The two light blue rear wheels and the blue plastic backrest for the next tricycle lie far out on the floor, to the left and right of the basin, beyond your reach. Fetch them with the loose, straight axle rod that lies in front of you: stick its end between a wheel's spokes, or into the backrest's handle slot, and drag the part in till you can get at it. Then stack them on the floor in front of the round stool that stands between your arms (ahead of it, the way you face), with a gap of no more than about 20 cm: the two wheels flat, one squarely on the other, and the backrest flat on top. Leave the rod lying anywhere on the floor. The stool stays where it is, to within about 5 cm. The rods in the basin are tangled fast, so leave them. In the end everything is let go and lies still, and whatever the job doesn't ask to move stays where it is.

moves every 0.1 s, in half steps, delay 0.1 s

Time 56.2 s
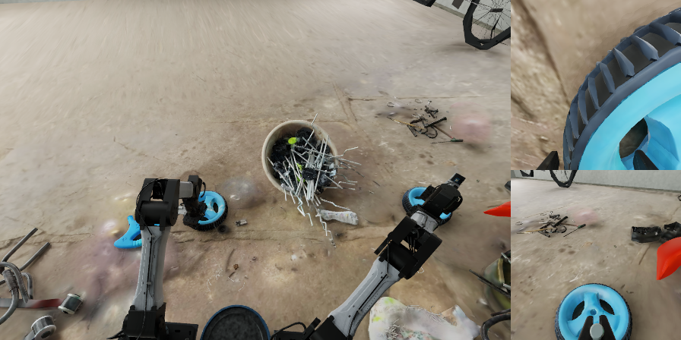C549 R681688390574520564566500425006 L436745384501600502524498597059

R506508504 L495536482494498502460
R504496502 L495536484494498502460
R504494502 L495536486494498502464
R504494502 L495534486494500500464
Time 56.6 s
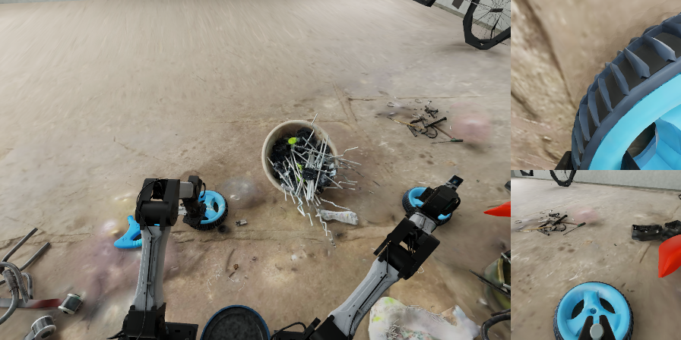C549 R681690391574520564566500425006 L436745383501600501524499597037

R504494502 L495534486494500500464
R479492481492500510495 L497522486
R456492462487500515495 L499510488
R435490443483498519495 L499504488
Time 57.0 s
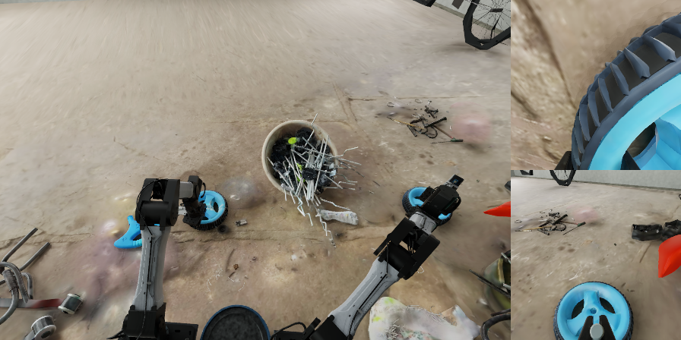C549 R680690390573522564566500425006 L436745383501600501524499597037

R427482436481498521495 L499496486
R425480436483498519495 L501490488
R444484453487500515495 L500490490
R442486453489500513495 L498482490
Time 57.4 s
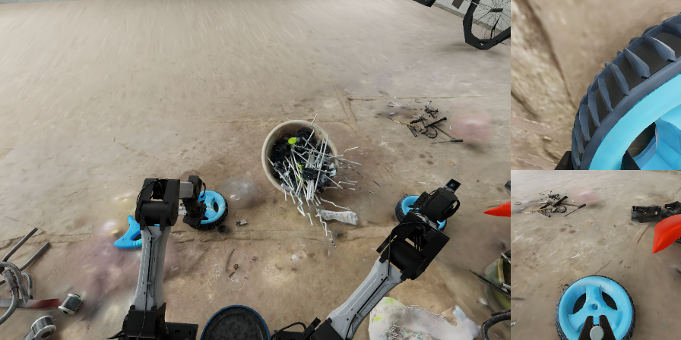C549 R670689381571534562566500425006 L436745383501600501524499597037

R436488449489500513495 L498472490
R423488436487498515495 L498464490
R438486451489498511495 L500464490
R438486451489498511495 L501452488
